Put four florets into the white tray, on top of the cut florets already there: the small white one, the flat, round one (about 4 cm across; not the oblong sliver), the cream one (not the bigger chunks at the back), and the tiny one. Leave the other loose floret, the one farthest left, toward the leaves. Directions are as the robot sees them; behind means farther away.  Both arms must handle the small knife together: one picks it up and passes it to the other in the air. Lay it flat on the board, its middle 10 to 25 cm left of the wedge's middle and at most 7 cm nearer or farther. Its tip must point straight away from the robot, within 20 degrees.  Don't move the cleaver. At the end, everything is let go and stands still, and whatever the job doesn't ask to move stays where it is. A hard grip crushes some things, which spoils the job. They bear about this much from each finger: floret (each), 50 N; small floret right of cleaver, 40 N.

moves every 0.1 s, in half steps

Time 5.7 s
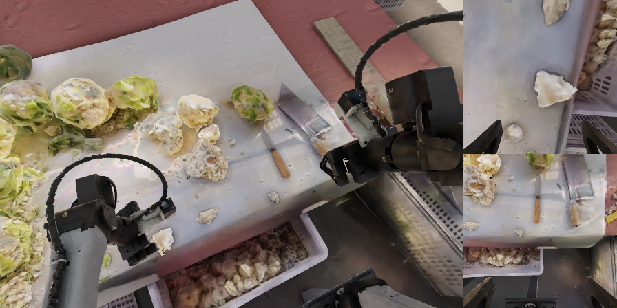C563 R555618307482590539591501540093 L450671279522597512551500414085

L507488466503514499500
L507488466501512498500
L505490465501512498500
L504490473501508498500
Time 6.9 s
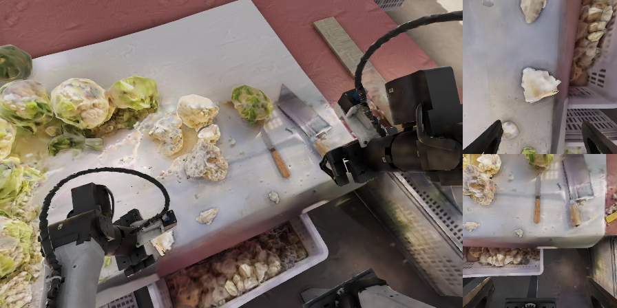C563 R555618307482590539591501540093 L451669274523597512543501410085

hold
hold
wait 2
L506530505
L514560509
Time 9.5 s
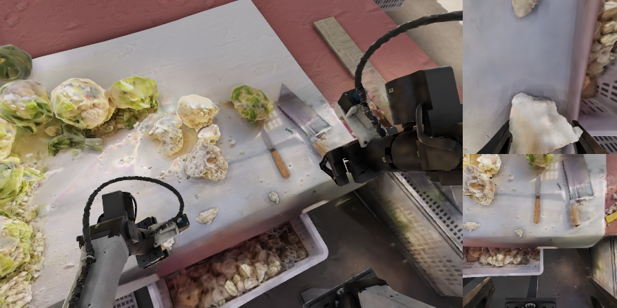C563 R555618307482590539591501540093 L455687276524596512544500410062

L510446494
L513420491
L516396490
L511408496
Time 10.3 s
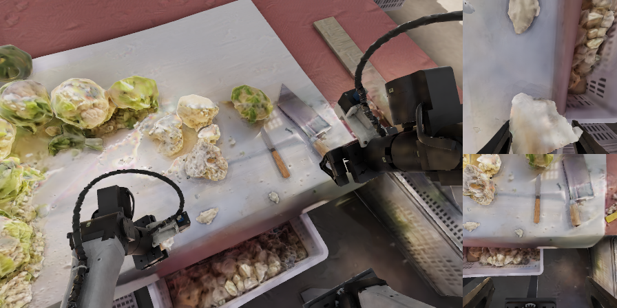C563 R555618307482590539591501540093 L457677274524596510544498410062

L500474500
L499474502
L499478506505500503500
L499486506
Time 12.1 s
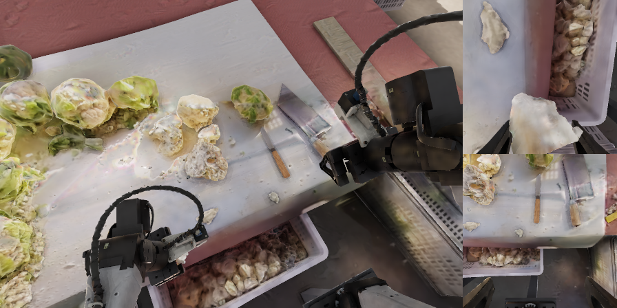C563 R555618307482590539591501540093 L468673266524597511542500409062

L561510449
L546506464
L544510468
L547518467
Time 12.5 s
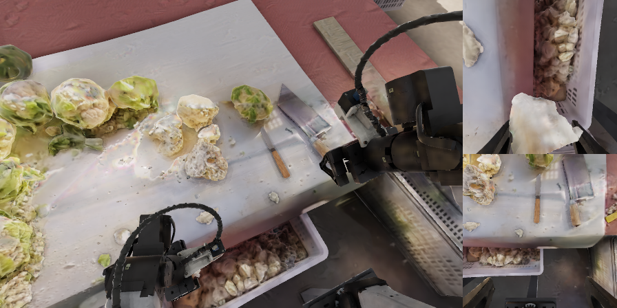C563 R555618307482590539591501540093 L477673259523597511541500409062

L562526452500498500500
L544516468
L531534481503494499500
L525558490503492499500
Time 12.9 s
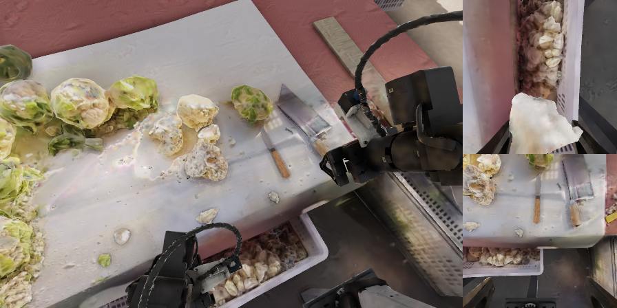C563 R555618307482590539591501540093 L485677252524597510540499408062

L533580482
L528586493
L517590510504496500500
L510596520506496501500
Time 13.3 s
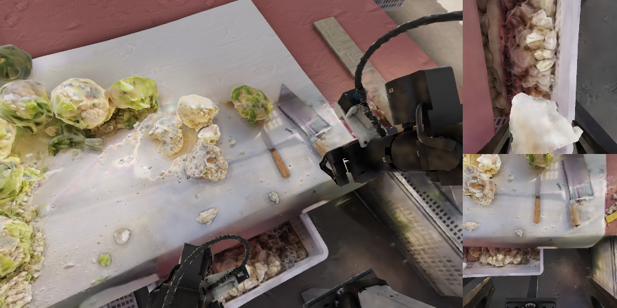C563 R555618307482590539591501540093 L489690247523597507541497409062

L506570520507498499500
L505568522510500498500
L506572525510500498500
L505592518507500499500
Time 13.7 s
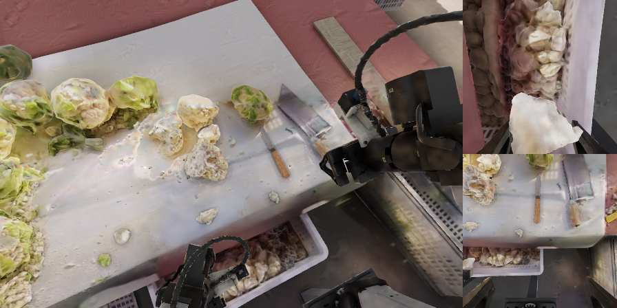C563 R555618307482590539591501540093 L490701249523597508541498409062

L503570512
L503568517507500499500
L501570525510500498500
L500586518507500499500
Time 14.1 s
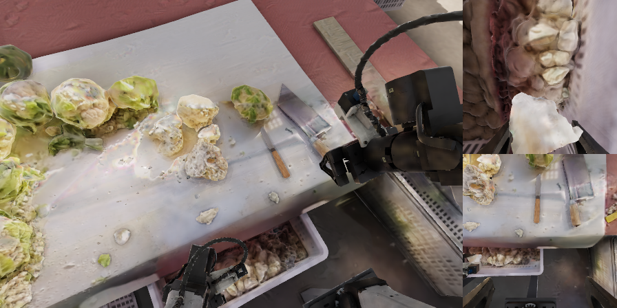C563 R555618307482590539591501540093 L490712250523597508541498409062

L498570508
L498558513507502499500
L499548522510500498500
L497548516507500499500
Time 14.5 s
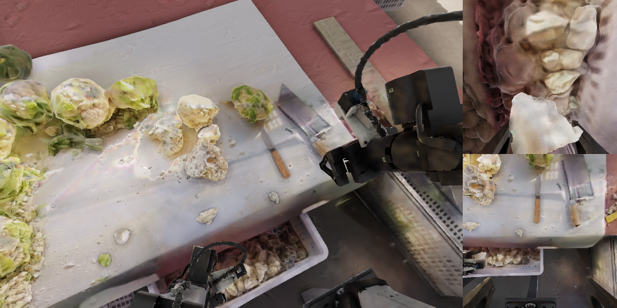C563 R555618307482590539591501540093 L490721251523597509541498409062

L496544514
L495536515
L495530515
L496526514
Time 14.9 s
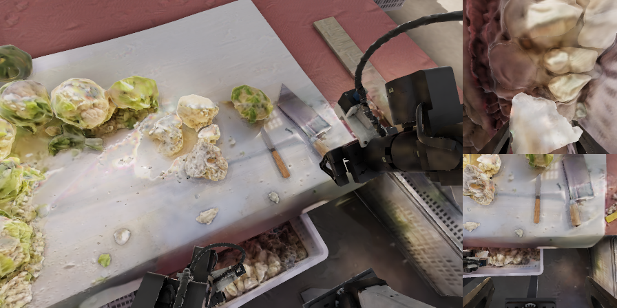C563 R555618307482590539591501540093 L490726251523597509542498409062

L494526508
L495528506
L494530504
L493524501500502500514
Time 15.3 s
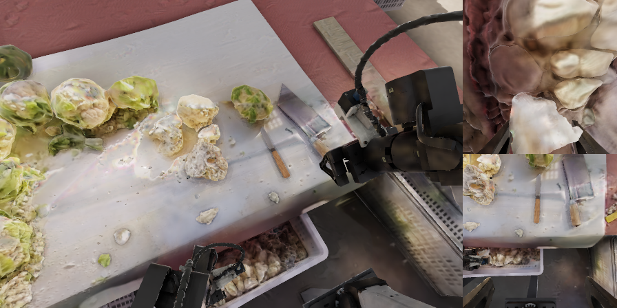C563 R555618307482590539591501540093 L490729253523597510542499409064

L494516499500502500513
L495512497500502500508
L495512496
L495512496
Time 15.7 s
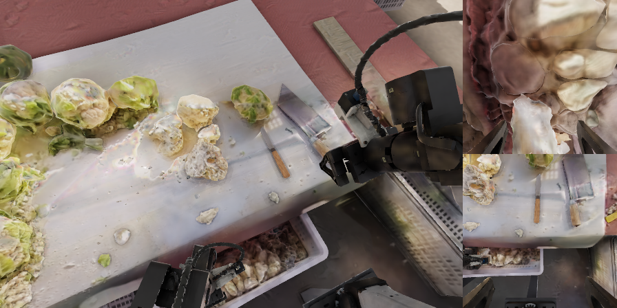C563 R555618307482590539591501540093 L490729253524597511542500409074

L496512494
L496510494
L497506496
hold
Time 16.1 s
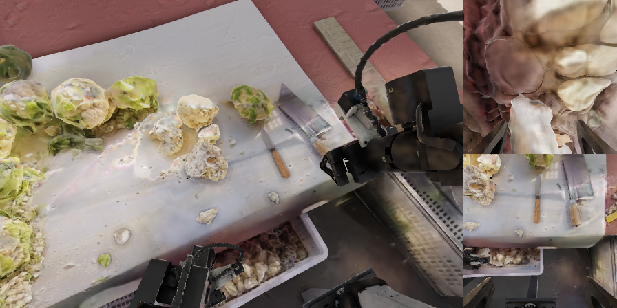C563 R555618307482590539591501540093 L489730253523597510541499409074

hold
hold
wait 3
L506454487
L510408478
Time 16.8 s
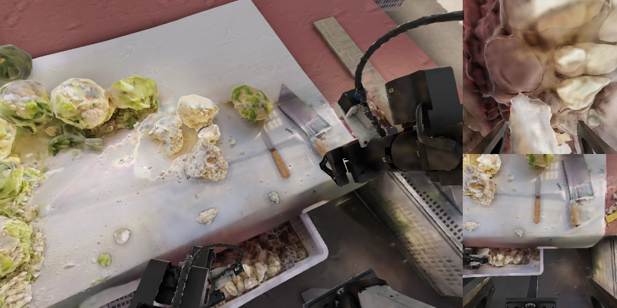C563 R555618307482590539591501540093 L489728252523597510541500409074

L512364479
L511346485
L499354475492498503500
L486362469486498507500
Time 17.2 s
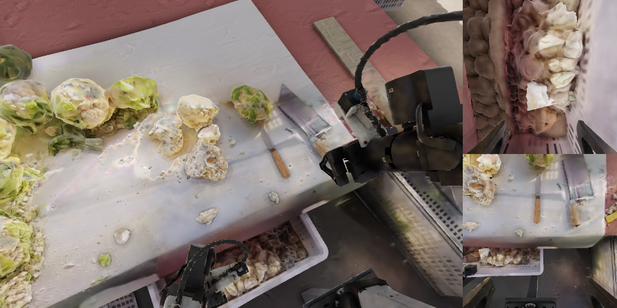C563 R555618307482590539591501540093 L491704254525595516540505408074

L473362472482498509500
L464362468481498513500
L433380477480498515500
L412396485479500517500
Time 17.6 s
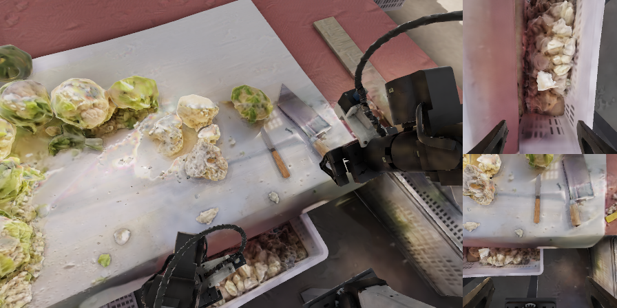C563 R555618307482590539591501540093 L485682257522596515542504410074

L401438493482502516500
L408470499482506514500
L415494502483508512500
L440500500487510509500
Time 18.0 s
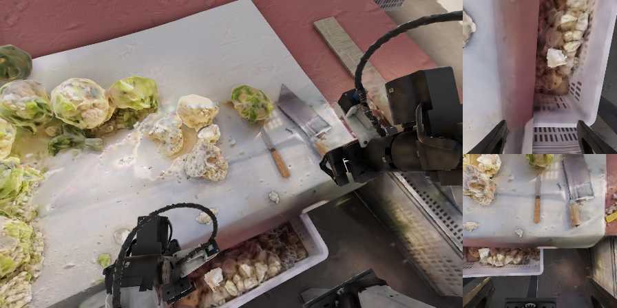C563 R555618307482590539591501540093 L470678259517598508545500410074

L440494514494510508500
L436492523498510508500
L421494531498506510500
L440496525498506508500
